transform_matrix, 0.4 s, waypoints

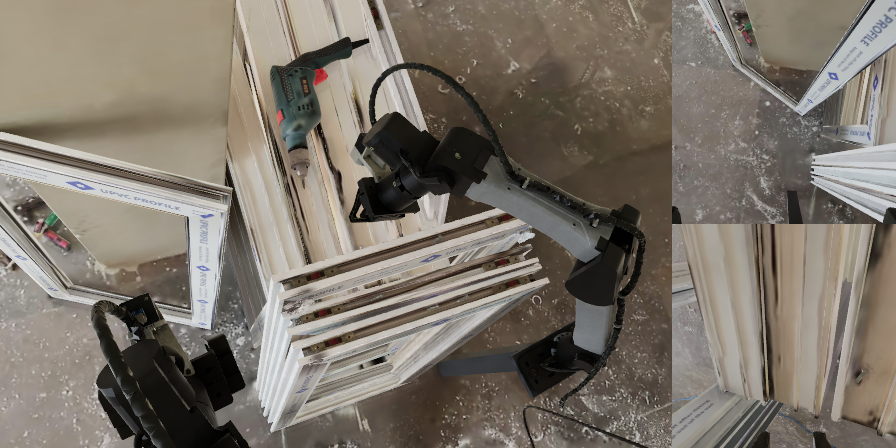R 380 -11 729, 2 38 -93, -17 -91 -38, 21. L 276 350 921, 50 -1 -86, 0 -100 1, 93. Camera 225 317 1612, 17 -30 -94, -43 -88 21
right matrix: 0.986 -0.166 0.023 0.380 -0.162 -0.911 0.379 -0.011 -0.042 -0.377 -0.925 0.729; gripper: 0.021
left matrix: 0.864 0.002 0.503 0.276 0.005 -1.000 -0.005 0.350 0.503 0.007 -0.864 0.921; gripper: 0.093

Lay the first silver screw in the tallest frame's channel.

right matrix: 0.818 -0.515 -0.255 0.346 -0.441 -0.847 0.298 -0.031 -0.369 -0.132 -0.920 0.648; gripper: 0.022
left matrix: 0.864 0.002 0.503 0.276 0.006 -1.000 -0.005 0.350 0.503 0.007 -0.864 0.921
